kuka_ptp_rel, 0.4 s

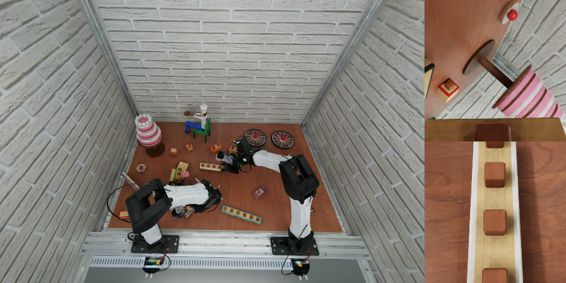R joints 28 118 76 -19 -34 -46, 372 -1 33, 8 68 -73, 99 -12 0, 31. L joints -58 96 52 -78 -64 108, 227 227 124, 64 67 -37, -22 63 75, 64. Camera -115 67 889, 62 0 -79, 1 -100 1

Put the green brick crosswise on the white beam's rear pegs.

R: PTP_REL {A1 7.43, A2 -6.76, A3 -10.02, A4 7.85, A5 5.27, A6 9.92}
R: GRIP(0.0)
L: GRIP(22.8)
